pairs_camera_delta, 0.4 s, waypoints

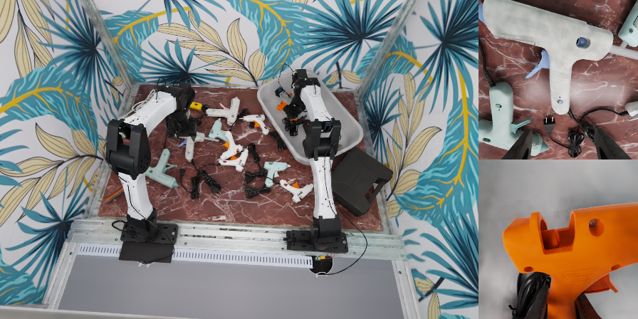R 241 -206 1160, -5 28 96, 72 -66 23, 24. L -214 -84 1006, 1 49 87, 100 -2 0, 57. Camera 951, 0 -48 -88

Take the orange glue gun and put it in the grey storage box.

R: position x=-1 y=+0 z=+0 grip=+27 | L: position x=+6 y=+12 z=+41 rotation rx=+1.7 ry=+0.8 rz=+0.2 grip=+1
